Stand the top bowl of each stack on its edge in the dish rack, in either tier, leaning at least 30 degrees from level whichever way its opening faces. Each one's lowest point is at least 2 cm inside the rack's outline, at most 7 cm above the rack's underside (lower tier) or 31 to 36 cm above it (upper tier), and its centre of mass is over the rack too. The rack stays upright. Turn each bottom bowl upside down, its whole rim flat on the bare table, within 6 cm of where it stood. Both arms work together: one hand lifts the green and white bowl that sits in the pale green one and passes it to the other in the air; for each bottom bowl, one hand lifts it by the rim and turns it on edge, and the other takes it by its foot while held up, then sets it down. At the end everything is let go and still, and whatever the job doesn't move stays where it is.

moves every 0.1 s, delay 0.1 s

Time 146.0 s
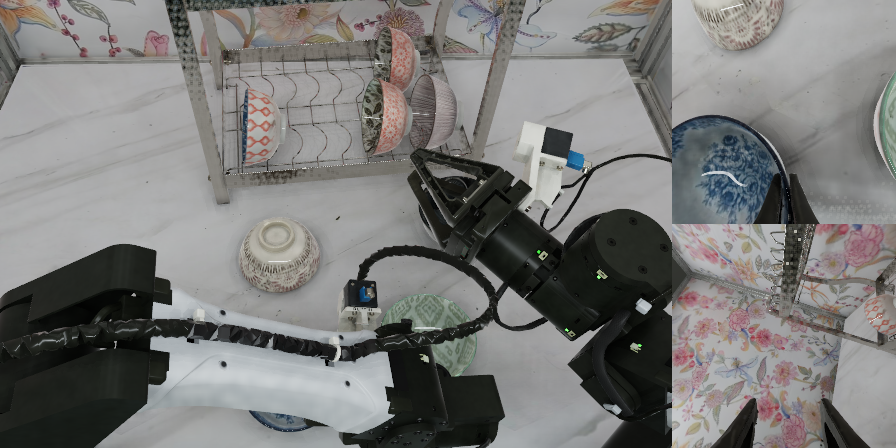C554 R517604341429484569508595529046 L499666315481581555598519505007

L487448507502500477494
L488452508503500475494
L489458509503501474494
L491461509503501473494
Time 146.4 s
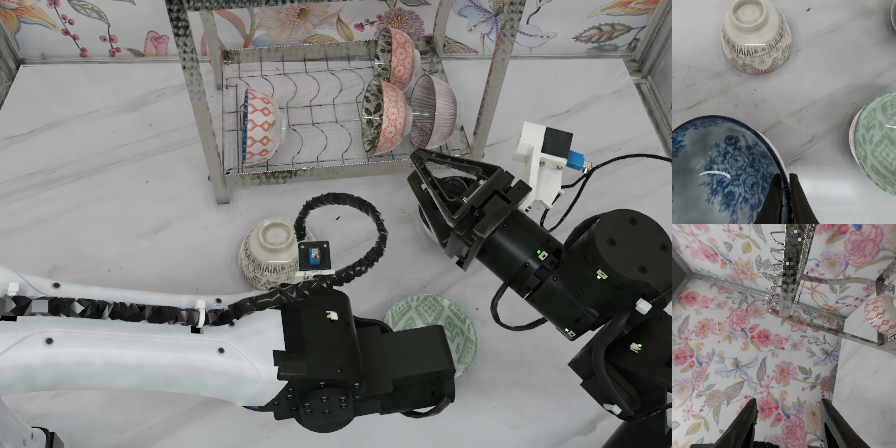C554 R517604341429484569508595529046 L494651318498582557600497507007

L493461509503502472494
L496460509504502471494
L498459509504502470494
L499459509505503469494
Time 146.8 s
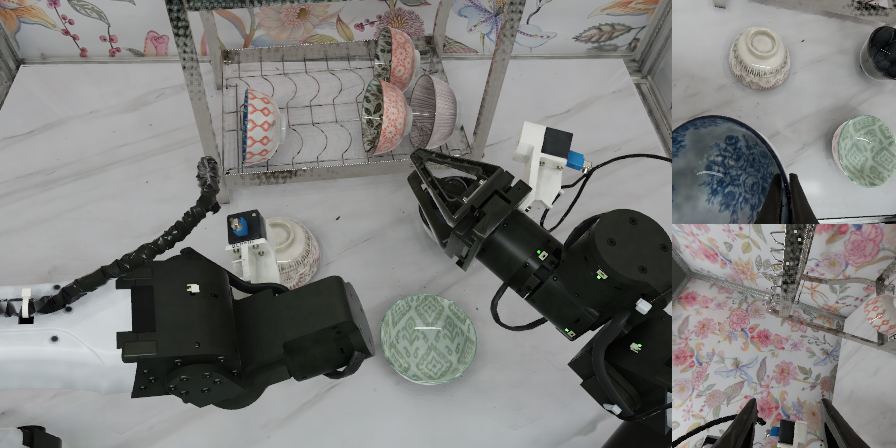C554 R517604341429484569508595529046 L486641321516578560596474508007

L499458509505503469494
L500456508506503468494
R495503497500498500500 L502454508506504467494
R490505493500497500500 L503453508507504466494
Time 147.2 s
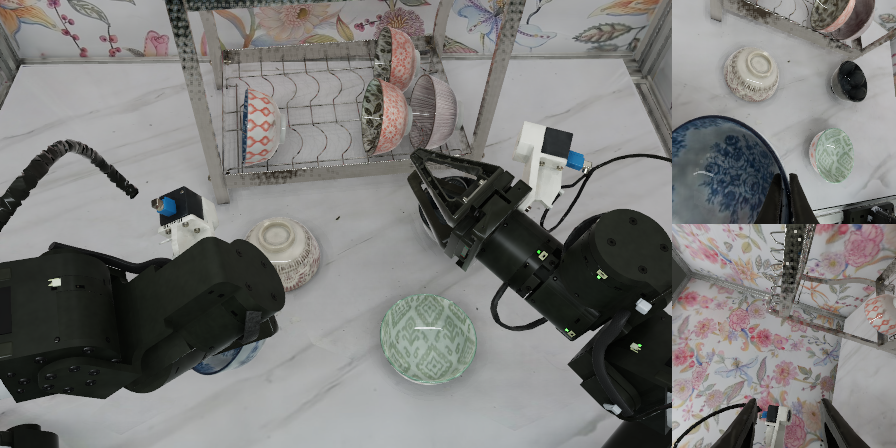C554 R517604341429484569507595529046 L480632323533570564587451509007

R479511486500493500510 L503451508508504466494
R472515481500491500510 L504448507509505465494
R469516479501490500513 L505446505509505465494
R469513478502491501508 L505444504510506465494
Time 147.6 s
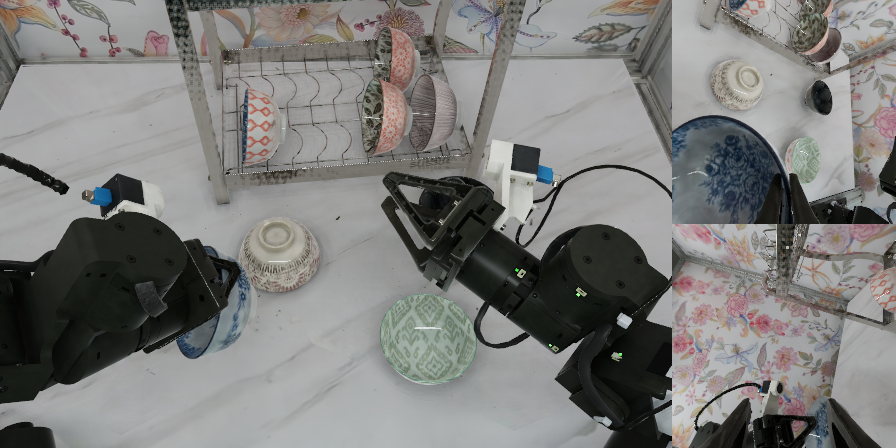C554 R509609335422487561506596528057 L474625326546558567572431509007

R479504485503494503505 L510450502510507471494
R481501485504495503508 L509449500511507471494
R482500486504495504508 L509448499512506471494
R480499484504494504500 L507447499512505471494
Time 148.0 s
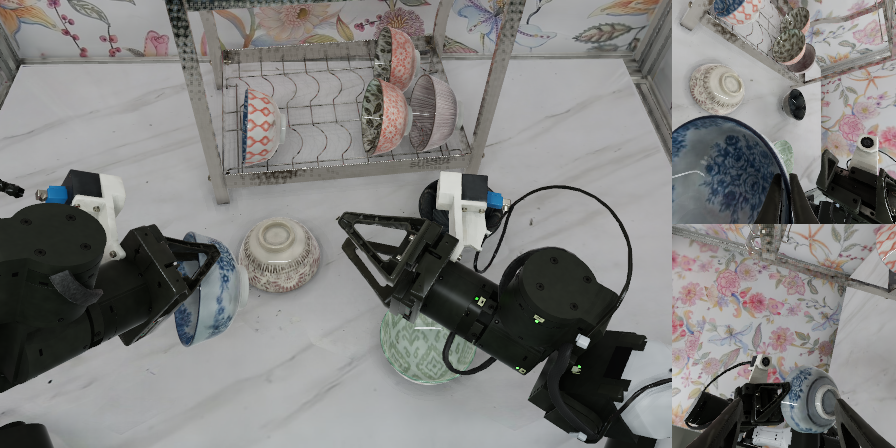C554 R500616329416489553505596527069 L471620327555546569558419508007

R482501488503494503508 L507447498512505472494
R486498491503495503508 L507446497512505473494
R488496493503496503500 L508447497512505475494
R489495493503496503500 L508451497512505477494
